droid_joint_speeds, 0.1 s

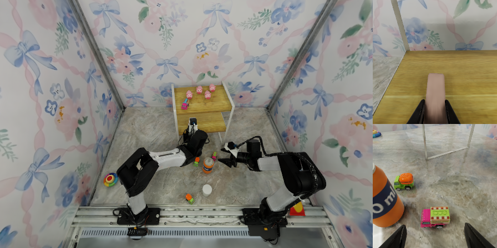R joints 7 95 29 25 -55 -35, 303 -130 59, 33 86 -39, 93 -36 -2, 69. L joints -48 102 60 23 -52 -16, 407 49 190, 97 9 -22, 9 -100 0, 22. Camera -126 75 878, 63 0 -78, 0 -100 0

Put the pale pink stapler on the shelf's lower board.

[0.00, 0.00, 0.00, 0.01, 0.01, 0.00, 0.25, 0.01, 0.02, 0.06, -0.08, 0.04, 0.02, 1.00]
